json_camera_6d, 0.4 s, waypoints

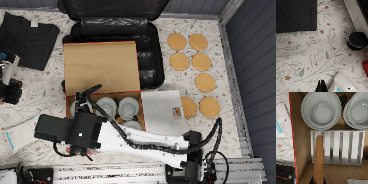R -177 122 684, -25 11 96, 97 -2 26, 7. L -394 -23 717, 3 -21 98, 97 24 3, 0. Camera 886, 12 -35 -93
{"right": {"position": [-0.177, 0.122, 0.684], "rotation": [-0.046, -0.994, 0.097, 0.967, -0.020, 0.256], "gripper": 0.007}, "left": {"position": [-0.394, -0.023, 0.717], "rotation": [0.244, -0.947, -0.210, 0.969, 0.244, 0.026], "gripper": 0.000}}

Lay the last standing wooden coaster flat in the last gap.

{"right": {"position": [-0.126, 0.090, 0.672], "rotation": [0.066, -0.994, 0.085, 0.942, 0.090, 0.324], "gripper": 0.000}, "left": {"position": [-0.394, -0.023, 0.717], "rotation": [0.245, -0.946, -0.212, 0.969, 0.244, 0.027], "gripper": 0.000}}
